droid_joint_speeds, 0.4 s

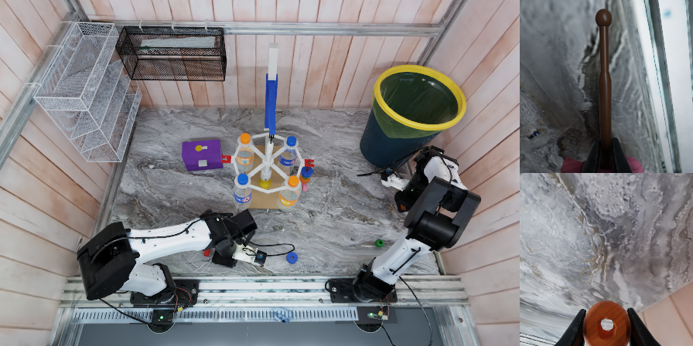R joints -31 106 74 -62 8 -66, 258 -484 52, -12 -7 -99, 58 -81 -2, 33. L joints -60 80 43 -48 6 47, 96 97 35, -5 -13 -99, -96 29 1, 7. Camera -130 20 947, 50 -1 -86, -1 -100 1

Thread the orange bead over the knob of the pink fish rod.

[0.15, -0.33, -0.12, -0.18, -0.26, -0.01, 1.00, 0.10, -0.16, -0.06, 0.07, 0.22, -0.01, 1.00]
